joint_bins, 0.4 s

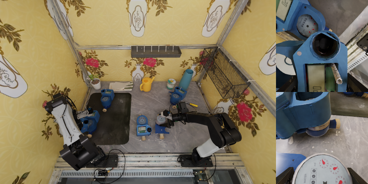R joints 13 92 37 -5 -56 -62, 263 -102 76, 8 87 -49, 99 -4 10, 75. L joints 38 75 80 -89 -4 91, 163 445 222, 3 11 -99, -80 -59 -9, 68. Camera -138 65 883, 65 1 -76, 0 -100 -1

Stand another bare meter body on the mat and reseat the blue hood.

128 116 145 83 139 126 167 128 128 128 128 128 128 144
